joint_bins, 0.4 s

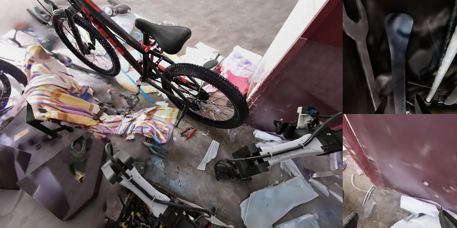R joints -74 66 78 -78 -52 -60, 185 -478 309, 83 -4 -56, -4 -100 1, 92. L joints -125 105 80 -62 0 -14, -199 26 84, -2 -5 -100, -93 37 0, 30. Camera -156 38 916, 51 3 -86, 6 -100 0

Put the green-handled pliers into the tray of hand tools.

128 128 128 128 128 128 255 138 105 144 94 130 139 99
